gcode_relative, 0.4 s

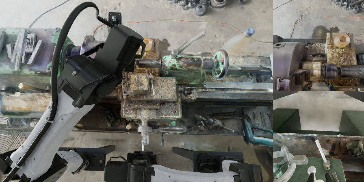R 37 37 1037, 17 -5 -98, 0 100 -5, 12. L 364 120 1270, 72 0 -69, -1 -100 -1, 24. Camera 102 52 1722, 28 2 -96, 2 -100 -2

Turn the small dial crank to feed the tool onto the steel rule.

T1 G91 G1 X0.9 Y-1.5 Z-31.1 A-2.0 B0.0 C-0.4 S8.2
T2 G91 G1 X0.0 Y0.0 Z0.0 A0.0 B0.0 C0.0 S0.0
